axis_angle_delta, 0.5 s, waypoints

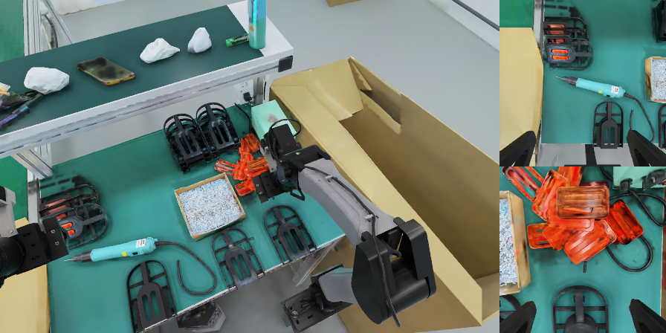R 300 -233 109, 34 -1 -94, -2 -100 0, 92. L 281 273 296, 46 -1 -89, 0 -100 1, 91. Camera -15 -20 818, 48 -21 -85, -41 -91 -1

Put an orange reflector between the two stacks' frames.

right position: 9.3 -0.9 -2.5; rotation: -0.23 -0.96 -0.15 5.5; gripper: 9.2
left position: 0.0 0.0 0.0; gripper: 9.2
